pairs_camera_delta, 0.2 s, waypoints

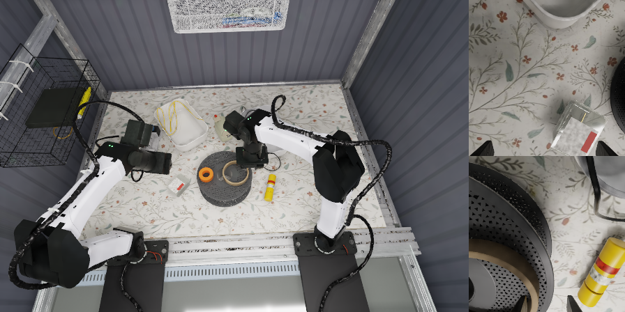R 57 41 876, 1 52 85, 100 -4 1, 29. L -253 27 844, 11 12 99, 99 9 -12, 76. Camera 871, -1 -51 -86

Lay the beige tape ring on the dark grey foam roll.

R: position x=+39 y=-21 z=-34 rotation rx=+2.4 ry=-2.7 rz=-0.3 grip=+1 | L: position x=+0 y=+0 z=+0 rotation rx=-0.1 ry=+0.0 rz=+0.0 grip=+1
